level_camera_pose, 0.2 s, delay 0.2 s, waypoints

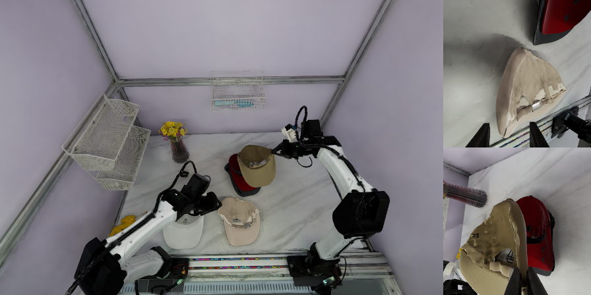R 235 655 513, -63 67 39, 76 63 16, 7. L -35 754 300, 53 82 23, 82 -56 10, 39. Camera 883, -1 77 64, 100 1 0
R559664378437567539576563516007 L491688325553582523582444510039

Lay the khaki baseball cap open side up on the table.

R566666366440569541579561512000 L491681335544585528585450518035
